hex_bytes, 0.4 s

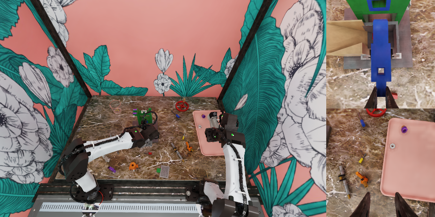R 269 688 386, -10 81 57, 99 1 16, 35. L -102 804 397, -2 87 50, 100 1 3, 14. Camera 910, 1 78 63, 100 -2 0

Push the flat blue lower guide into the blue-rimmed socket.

8008008008008008009E58817F484781480D7C5FFF
